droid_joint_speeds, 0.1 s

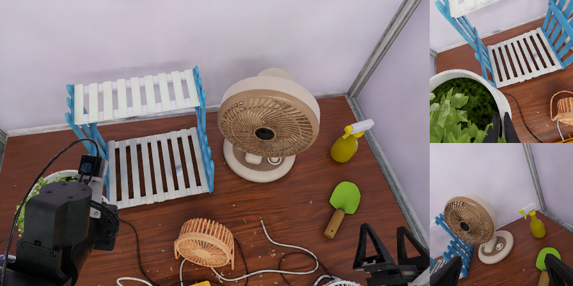R joints 2 10 19 -9 10 25, 234 -325 257, 99 -13 0, -12 -90 -42, 93. L joints -25 83 89 -52 -16 0, 373 180 283, 70 -4 -71, -25 -95 -20, 5. Camera 161 12 807, 49 -10 -86, -19 -98 1

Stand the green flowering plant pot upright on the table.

[0.00, 0.00, 0.00, 0.00, 0.00, 0.00, 0.00, 0.56, 0.40, 0.77, -0.30, 0.42, 0.43, 1.00]
